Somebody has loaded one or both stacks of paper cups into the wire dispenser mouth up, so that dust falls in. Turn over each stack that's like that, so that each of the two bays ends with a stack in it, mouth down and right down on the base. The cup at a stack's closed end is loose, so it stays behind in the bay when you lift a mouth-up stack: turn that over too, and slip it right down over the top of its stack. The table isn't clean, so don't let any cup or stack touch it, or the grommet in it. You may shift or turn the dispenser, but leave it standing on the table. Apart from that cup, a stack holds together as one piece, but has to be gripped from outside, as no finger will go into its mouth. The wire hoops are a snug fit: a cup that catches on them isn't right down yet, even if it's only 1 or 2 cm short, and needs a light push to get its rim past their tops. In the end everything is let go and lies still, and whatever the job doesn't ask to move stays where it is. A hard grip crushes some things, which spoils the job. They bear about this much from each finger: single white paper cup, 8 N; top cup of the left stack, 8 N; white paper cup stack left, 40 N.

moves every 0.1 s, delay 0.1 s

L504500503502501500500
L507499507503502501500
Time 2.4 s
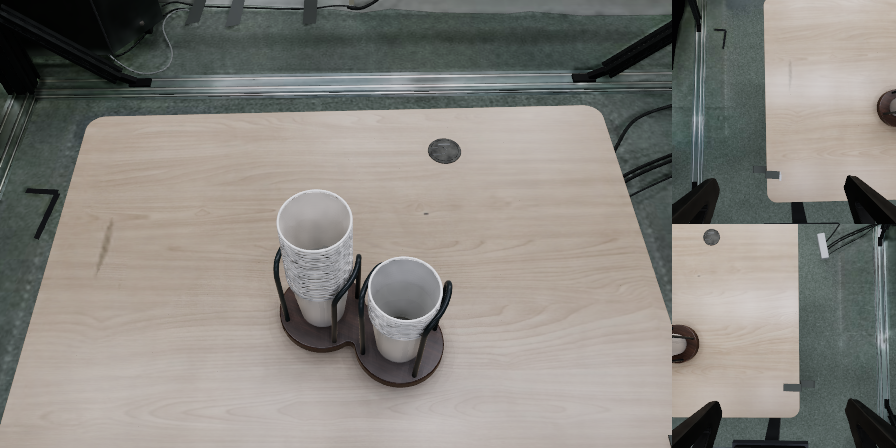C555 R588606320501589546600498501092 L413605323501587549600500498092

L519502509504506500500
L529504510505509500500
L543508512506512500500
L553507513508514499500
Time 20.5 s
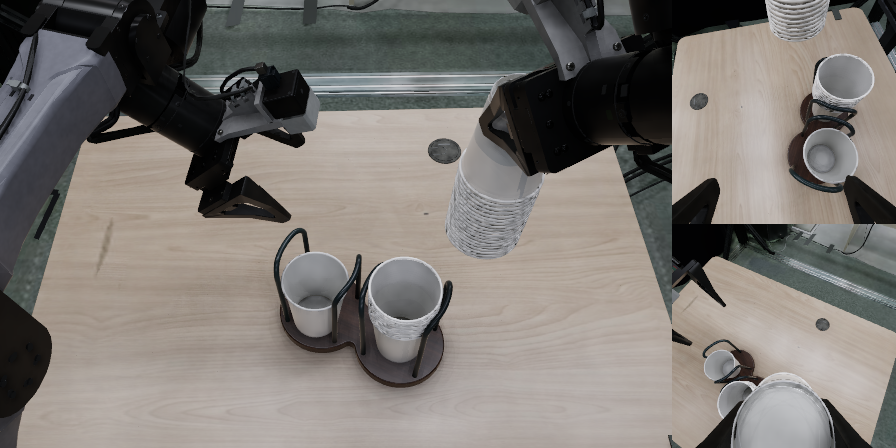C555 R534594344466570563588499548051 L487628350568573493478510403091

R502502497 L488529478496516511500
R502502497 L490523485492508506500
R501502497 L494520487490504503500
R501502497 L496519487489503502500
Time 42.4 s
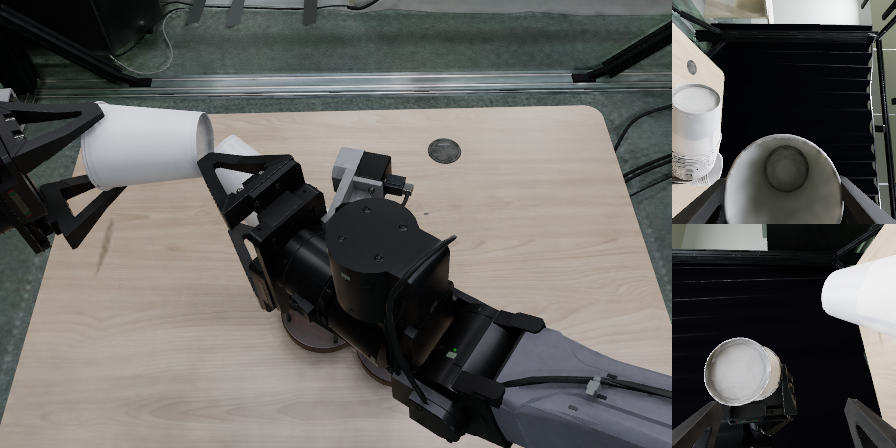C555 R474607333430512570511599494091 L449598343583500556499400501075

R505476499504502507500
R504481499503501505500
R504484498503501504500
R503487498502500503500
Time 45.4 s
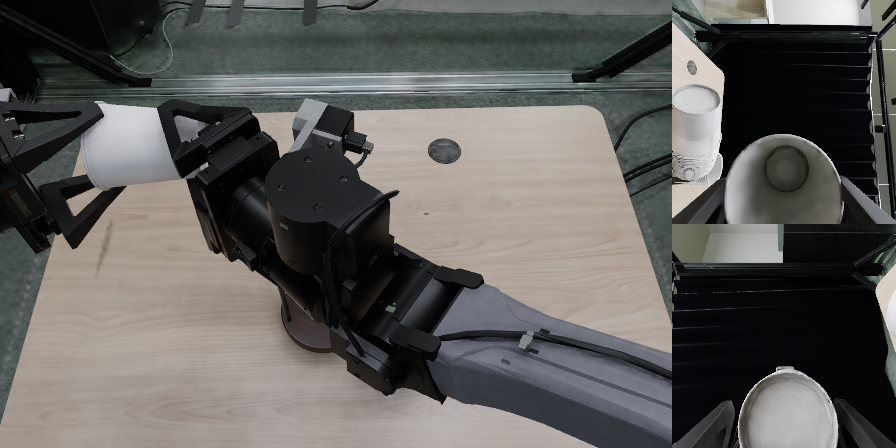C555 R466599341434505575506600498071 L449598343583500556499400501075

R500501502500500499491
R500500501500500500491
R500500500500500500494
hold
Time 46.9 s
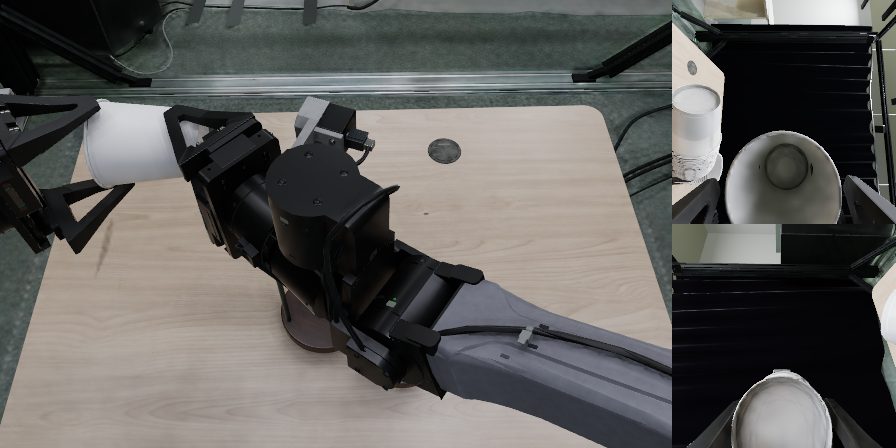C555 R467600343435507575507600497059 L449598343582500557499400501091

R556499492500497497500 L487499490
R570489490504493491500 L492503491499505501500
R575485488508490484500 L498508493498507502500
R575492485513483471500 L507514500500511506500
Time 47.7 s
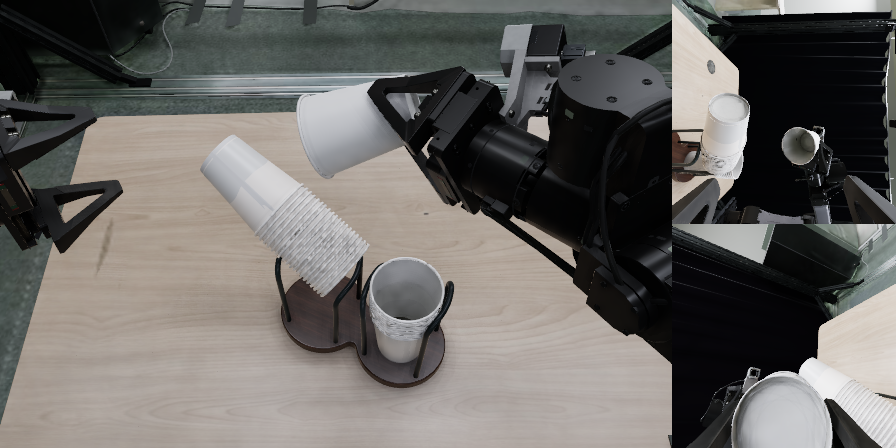C555 R513596346434524571548587515059 L446606348587507549508400501091

R559513468518467440500 L524528514510523517500
R549518469516468439500 L522533513508522518500
R542527474514471437500 L521538510506521519500
R526534479509475445500 L519534503504519516500
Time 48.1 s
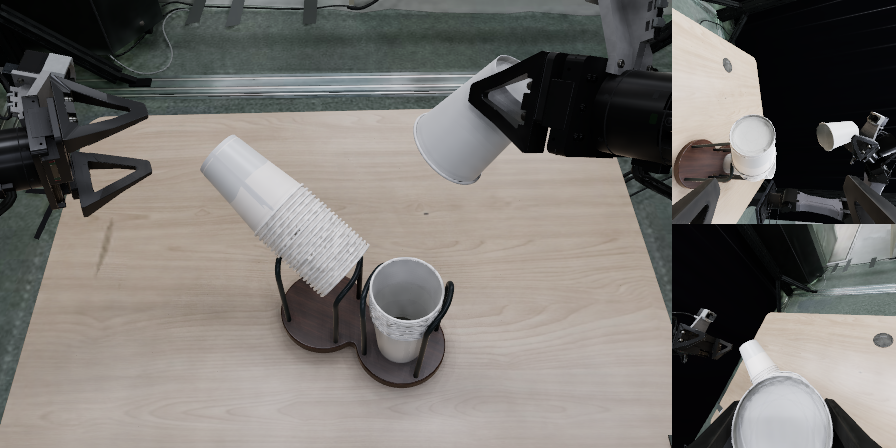C555 R532590344440547565580541544059 L452614358592519533525404487091

R520534481506481452500 L516529498502516514500
R512525485503487467500 L512517492502512508500
R505514489503491480500 L510506492503509503500
R501508491501494489500 L508501491502506500500
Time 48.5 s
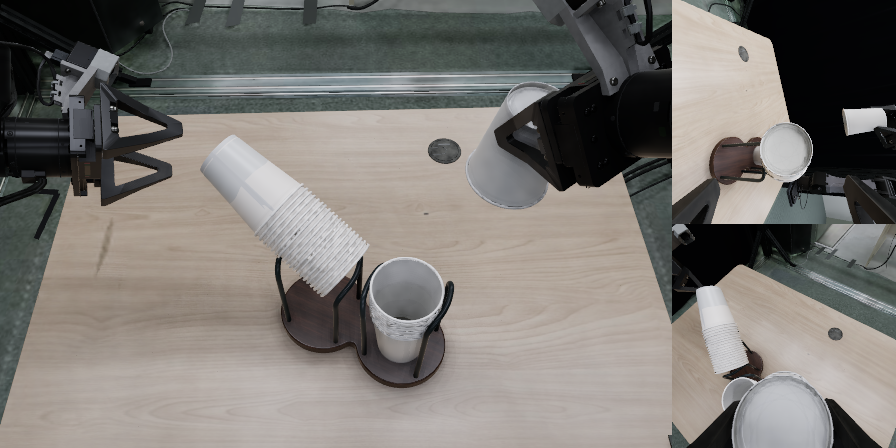C555 R537596342452564560580504560059 L455622360593530522535409478091

R501507492499497494500 L507498494501505499500
R500506492498498496500 L507497495499504499500
R499506493498499497500 L507497496499503499500
R499505493498500497500 L507497496498503498500
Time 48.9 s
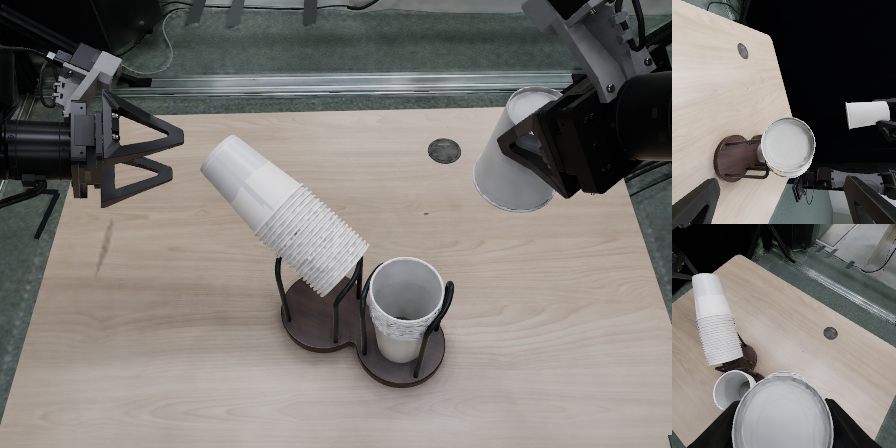C555 R538596342453565560578498563059 L456622360593531521536410474091

R499505493498500497500 L506498496498503498500
R499505494498500498500 L505497497498502498500
R500503495 L503497498
R501501497 L502497498
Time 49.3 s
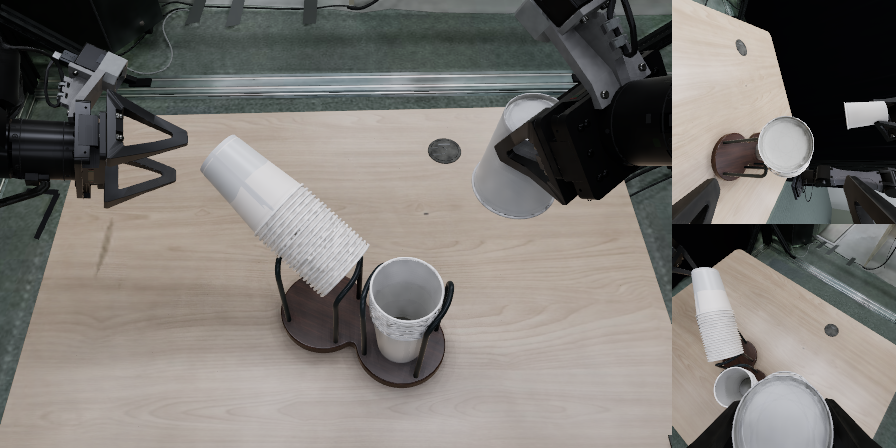C555 R537597341455567559578497563059 L457622359593531519536410475091

R501501498 L501497499
L501497499
L501497500
L501498500
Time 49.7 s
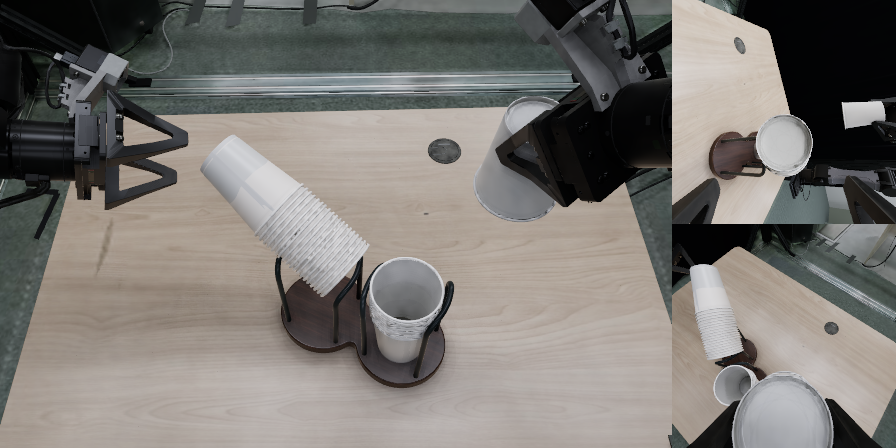C555 R538598340455568558578497563059 L457622359593531519535410475091

hold
hold
hold
hold
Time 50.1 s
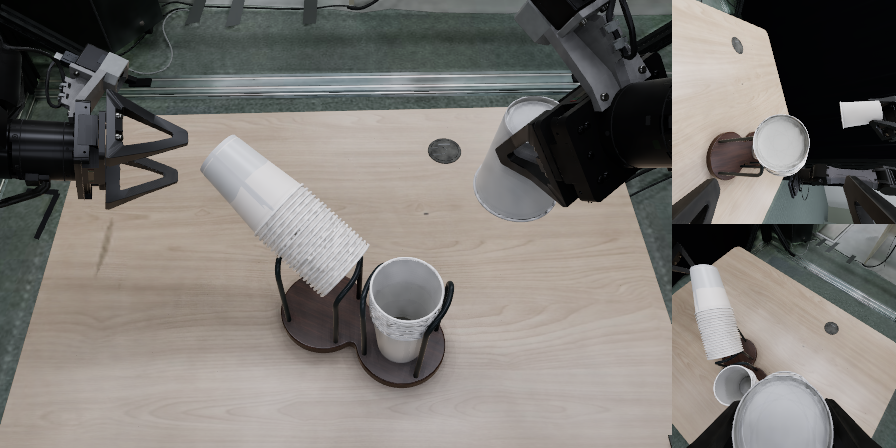C555 R538598340455568558578497563059 L457622358594530518534409475091

L503502503501499501500
L506504505502499502500
L514506507503499502500
R500498499 L520510507502499502500
L524513507501498502500
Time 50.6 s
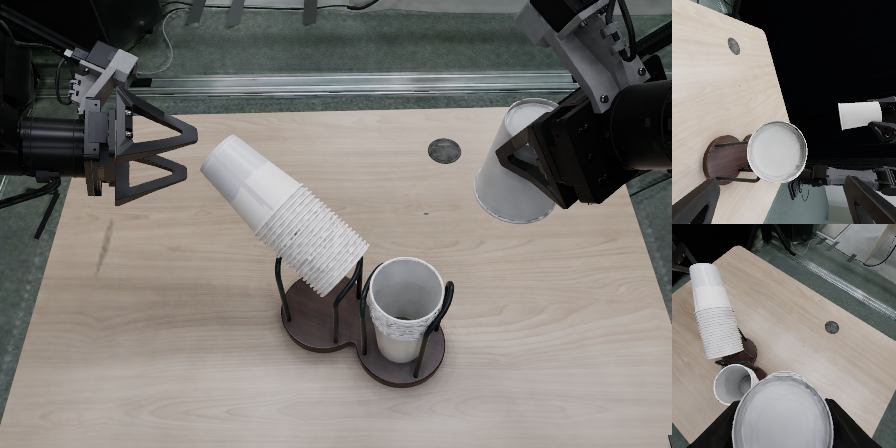C555 R538598340455568558578497563059 L461622359594529517533409474091

L525510509502497503500
L521506511504495503500
L518503512505495503500
L509499510505495503500
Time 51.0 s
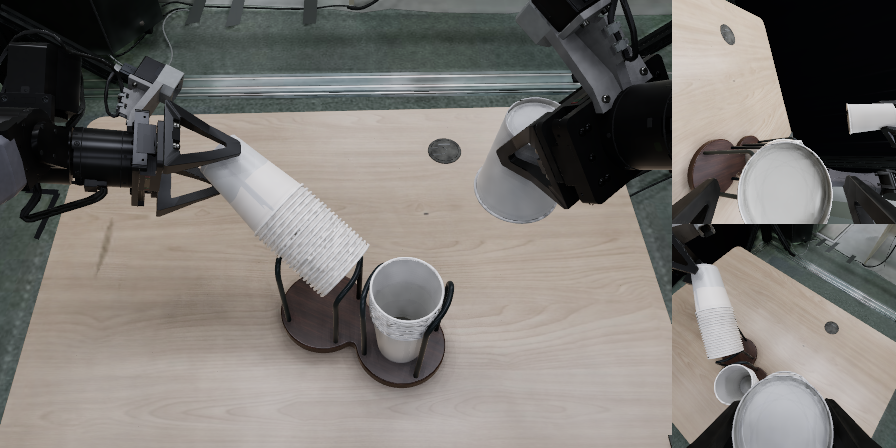C555 R538598340455568558578497563059 L470627359595529514532408477091

L503494508506495502500
L498495505504496502500
L497497501502496502500
L497497500502496502500
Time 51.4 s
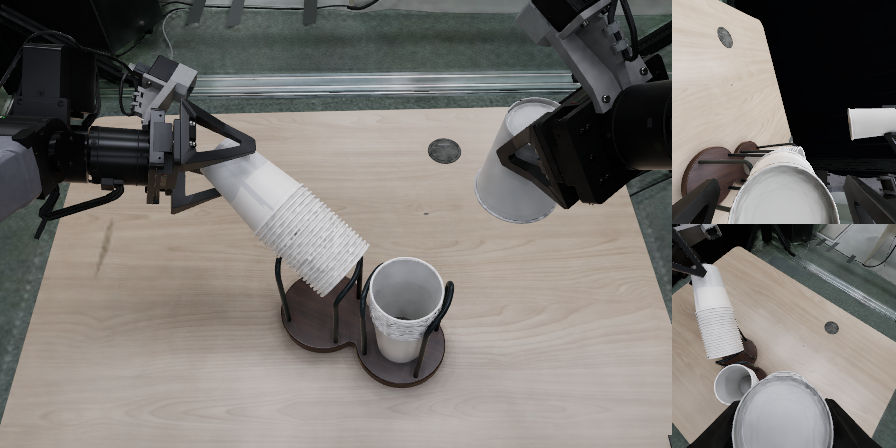C555 R538598340455568558578497563059 L473627361595529515531408476091

L497497500503496502500
L497497500503497503495
L497495501504497503495
L497493501505497503491
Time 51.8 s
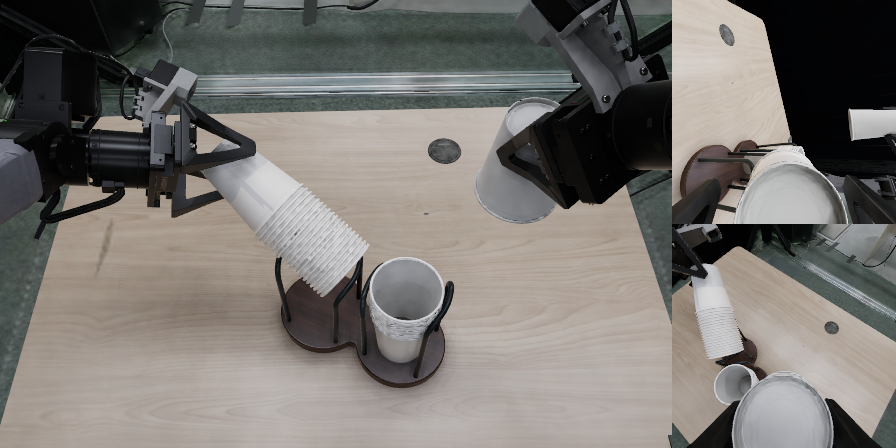C555 R538598340455568558578497563059 L473628360595529515531408478089

L497493501505497503491
L497494501504497503491
L498495501503498502491
L499499501502499501491
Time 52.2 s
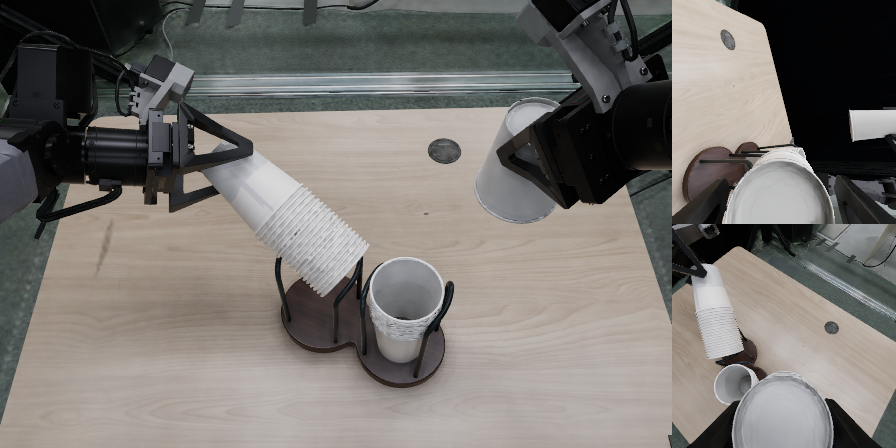C555 R538598340455568558578497563059 L472627360594530517533409476076

L499502501500499500491
L499503501500500500491
L500501500500500500491
L500499501500500500491
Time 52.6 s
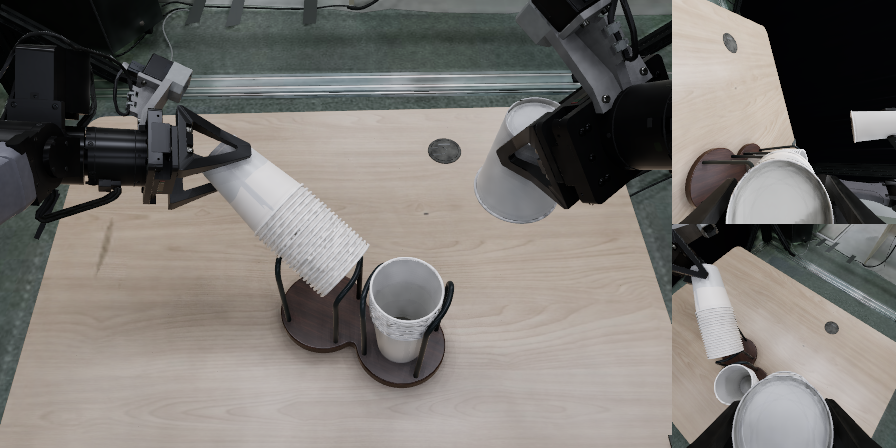C555 R538598340455568558578497563059 L472627360594530518534409476062

L500499501500500500491
L500499500500500500491
L500499500500500500491
L500499500500500500492
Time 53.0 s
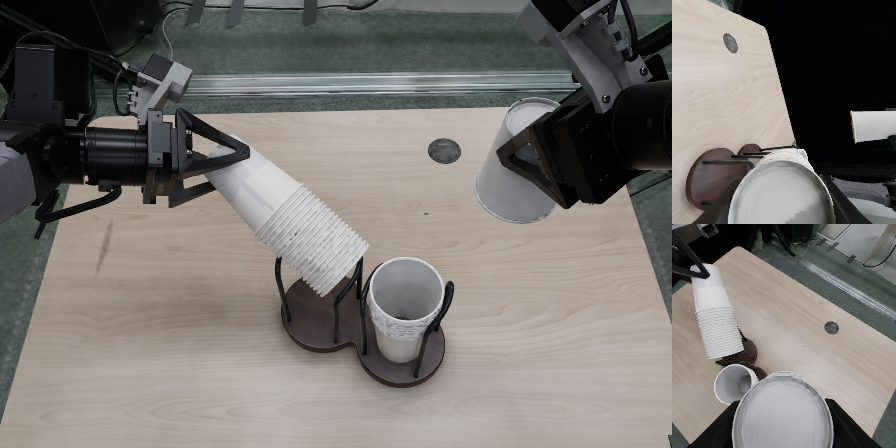C555 R538598340455568558578497563059 L472627361593530518534409476052

L500499500500500500493
L500499500500500500495
L500498499499500500495
L500497498498500500506
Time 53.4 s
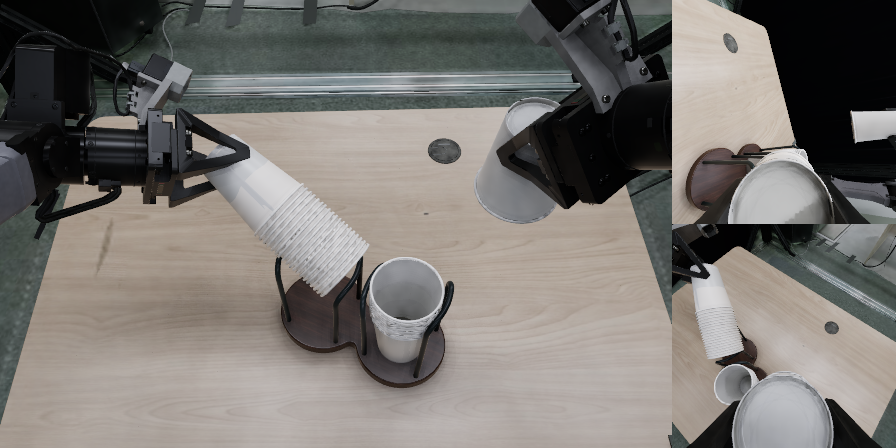C555 R538598340455568558578497563059 L472627361593530518534409476051

L499492499498499501500
L498487500499499503500
L498476498501498507500
L499467496504498510500
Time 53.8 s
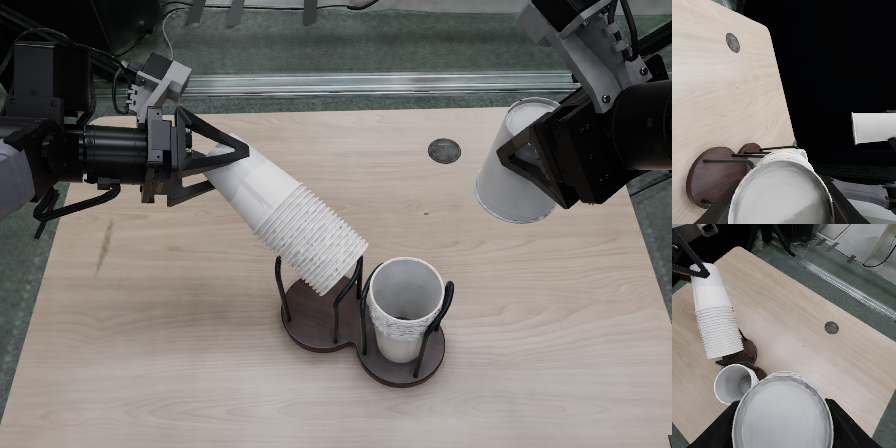C555 R538598340455568558578497563059 L472626361593533519536410477051

L501460491508499514500
L504456487510499518500
L507458483512499523500
L508463480512498526500
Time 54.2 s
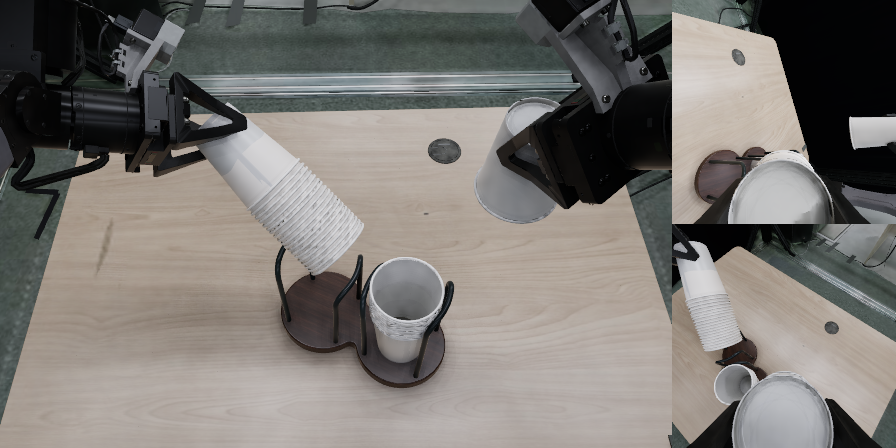C555 R538598340455568558578497563059 L473614361587543525549418470051

L510471479512496529500
L509477479513495530500
L510482481513494531500
L509483483514494532500
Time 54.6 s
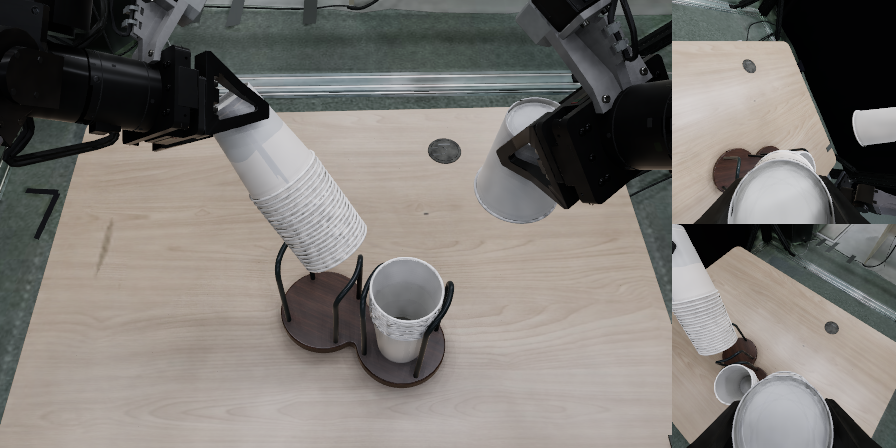C555 R538598340455568558578497563059 L479604354573559534568439460051

L510484485516493532500
L510485485517492532500
L509489486517492531500
L508490489517491529500
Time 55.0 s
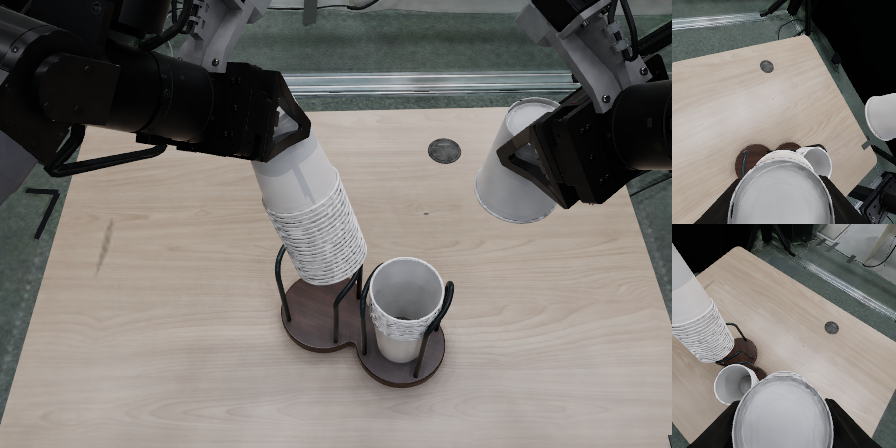C555 R538598340455568558578497563059 L488600346554571545582467453051

L506491498517491523500
L506493506518491518500
L500499511514492512500
L498503512511493508500
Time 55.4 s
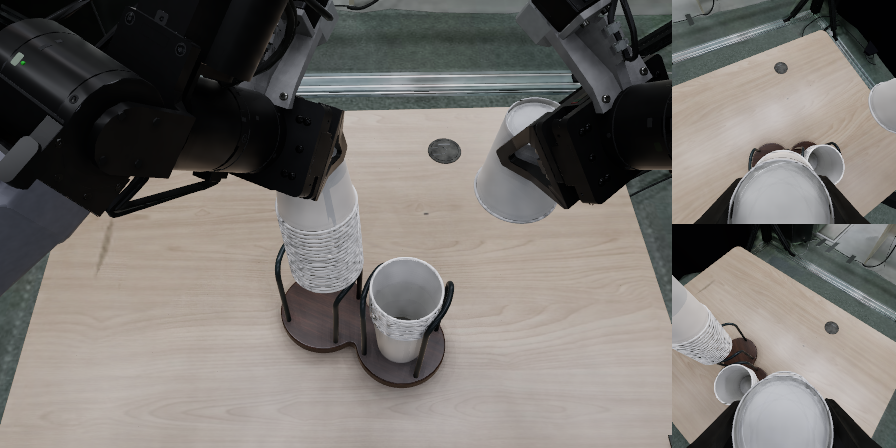C555 R538598340455568558578497563059 L495599341538573556587491452051

L496506510507495505500
L497503506505497503500
L499494505505498501500
L499490506506498499500
